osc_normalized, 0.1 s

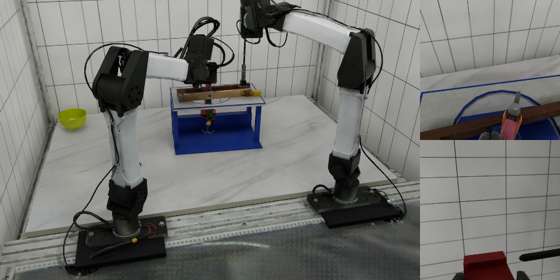R 419 -136 430, 95 -23 -20, -20 2 -98, 37. L 409 24 270, 91 -24 -34, -25 -97 1, 0. Camera -759 259 685, 85 -19 -49, -22 -98 0

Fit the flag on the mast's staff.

[-0.004, 0.000, -0.020, -0.004, -0.003, -0.007, 1.00, 0.013, -0.003, 0.000, 0.000, 0.000, 0.000, 1.00]
